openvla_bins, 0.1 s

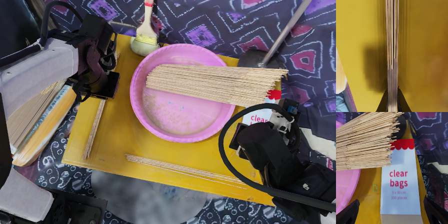R 214 48 619, 13 -38 91, 96 29 -2, 91. L -169 -49 707, 2 25 97, 98 20 -8, 11. Camera 675, 0 -31 -95

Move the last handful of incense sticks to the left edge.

128 128 128 128 128 128 255 128 128 128 128 128 128 20
